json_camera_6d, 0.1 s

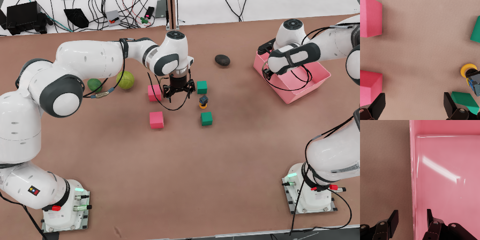R 473 -226 1251, 13 39 91, 86 -49 9, 48. L -3 -98 1176, 4 61 79, 97 -22 12, 88. Camera 1115, -2 -45 -89
{"right": {"position": [0.473, -0.226, 1.251], "rotation": [-0.486, -0.776, 0.403, 0.864, -0.494, 0.091], "gripper": 0.048}, "left": {"position": [-0.003, -0.098, 1.176], "rotation": [-0.243, -0.766, 0.596, 0.969, -0.215, 0.119], "gripper": 0.088}}

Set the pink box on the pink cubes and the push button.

{"right": {"position": [0.476, -0.227, 1.256], "rotation": [-0.485, -0.777, 0.402, 0.865, -0.494, 0.090], "gripper": 0.008}, "left": {"position": [-0.090, -0.117, 1.183], "rotation": [-0.358, -0.743, 0.566, 0.931, -0.331, 0.154], "gripper": 0.088}}
